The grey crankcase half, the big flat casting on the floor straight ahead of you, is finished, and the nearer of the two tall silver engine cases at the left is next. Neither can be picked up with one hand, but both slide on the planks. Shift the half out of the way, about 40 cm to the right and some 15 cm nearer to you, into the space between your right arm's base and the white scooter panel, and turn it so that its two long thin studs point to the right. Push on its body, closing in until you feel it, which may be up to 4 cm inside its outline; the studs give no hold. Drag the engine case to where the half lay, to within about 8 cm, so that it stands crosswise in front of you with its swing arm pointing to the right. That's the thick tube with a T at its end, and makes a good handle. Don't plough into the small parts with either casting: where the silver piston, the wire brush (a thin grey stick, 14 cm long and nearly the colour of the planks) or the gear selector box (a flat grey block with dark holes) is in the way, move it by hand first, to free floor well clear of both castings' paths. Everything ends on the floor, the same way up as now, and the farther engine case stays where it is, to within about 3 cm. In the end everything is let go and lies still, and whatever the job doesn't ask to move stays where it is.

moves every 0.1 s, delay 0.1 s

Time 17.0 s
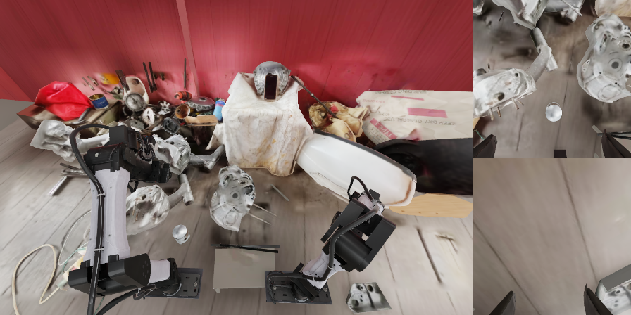C548 R606702331505600503584498447057 L430632350503586551600498497092

R452517561496470504500
R450519560496471503500
R450521558496471503500
R448523556495470503500
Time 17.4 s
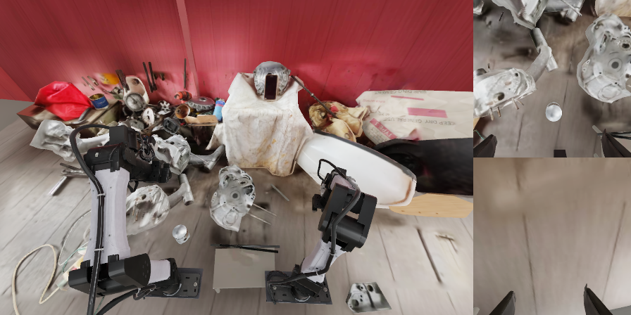C548 R590703357504600505598497483057 L430632350503586551600498497092

R449525555495469502500
R448526555495470502500
R448527554495470501500
R450531553495471501500
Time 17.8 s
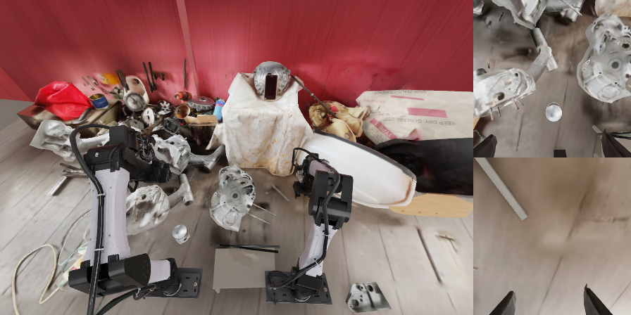C548 R576705375502600506599497511057 L430632350503586551600498497092

R451536551495470500500
R461541537495471500500
R470544524494471500500
R481540508494477500500
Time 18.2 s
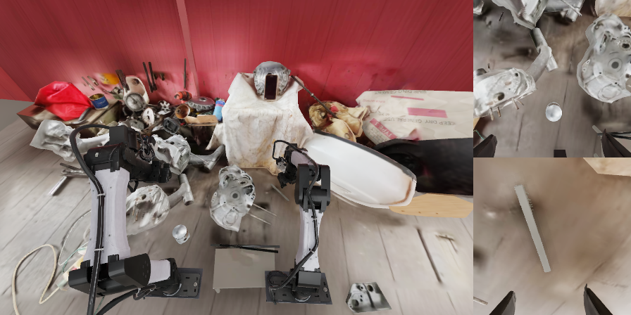C548 R560711396501600507590496544057 L430632350503586551600498497092

R488536500494483500500
R490529495494489500500
R491525495495493501500
R491523494495495501500
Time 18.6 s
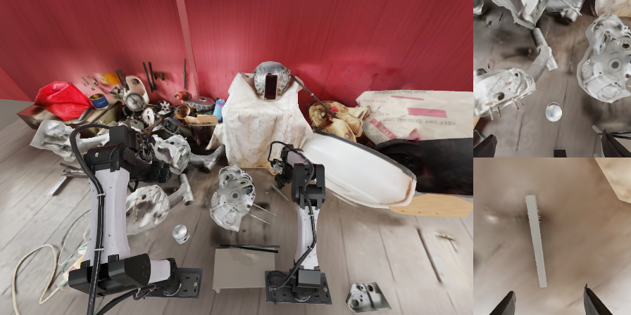C548 R559715398501600505582496557057 L430632350503586551600498497092

R491523492495497501500
R491523493495498501500
R491523492495498501500
R491523492495498501500
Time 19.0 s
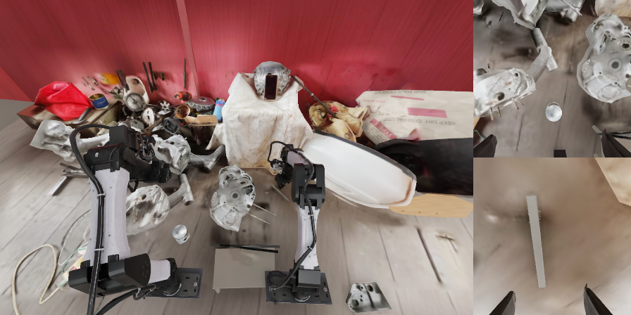C548 R559715398501600505581496558057 L430632350503586551600498497092

R491523492495498501500
R491523492495498501500
R491523492495498501500
R492522492495498501500
R494516493496499501500
R497509494
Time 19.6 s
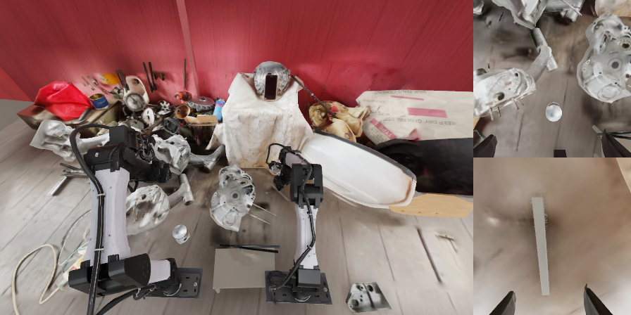C548 R557718397501600503580497559057 L430632350503586551600498497092

R499505496
R499505495
R499505495
R499505495
R499505495
R499505495
R499505495
R499504496
R499503497
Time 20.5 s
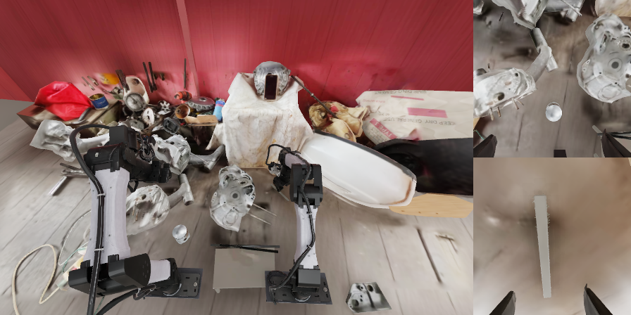C548 R557720396501600502580498560057 L430632350503586551600498497092

R499502498
R499502498
R499502498
R498508498
R496513498498499500500
R495523497497499500500
R495531497496499500500
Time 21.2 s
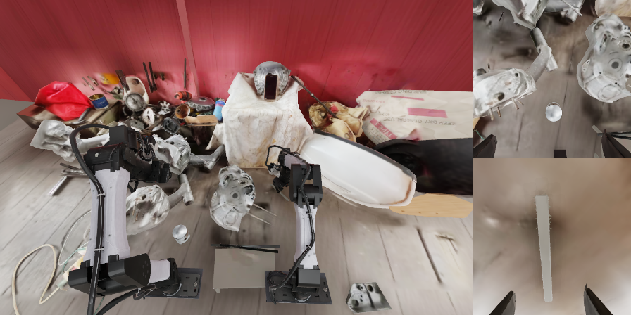C548 R556723396501600501580499560057 L430632350503586551600498497092

R498528498
R499522499
R500514502
R500511501
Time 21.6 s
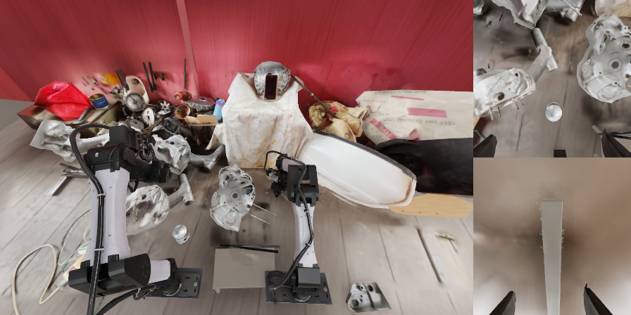C548 R556731395501600498580501561057 L430632350503586551600498497092

R500511500
R500512499
R500511498
R500511497
